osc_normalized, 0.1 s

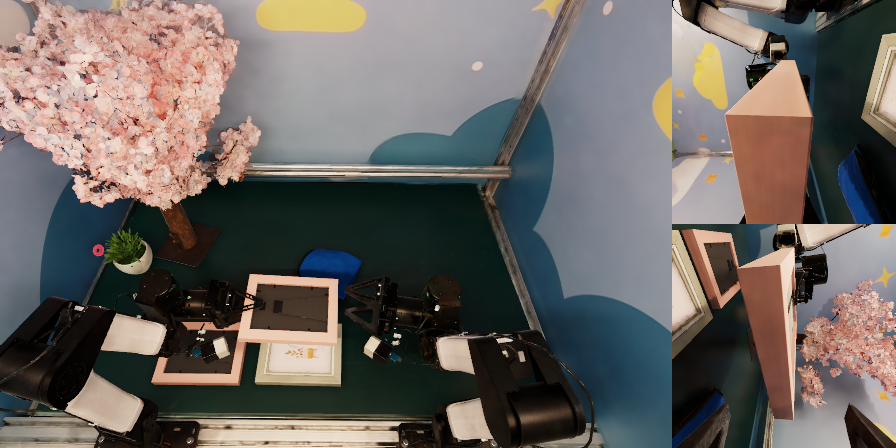R 231 -109 172, 18 98 -2, 8 1 100, 83. L 219 89 178, -1 -100 0, 2 0 -100, 18. Camera -130 -75 868, 64 0 -77, 1 -100 0

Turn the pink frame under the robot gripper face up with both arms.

[-0.002, 0.044, 0.001, -0.001, 0.002, 0.034, -0.79, 0.000, 0.000, 0.000, -0.006, -0.006, -0.008, 1.00]
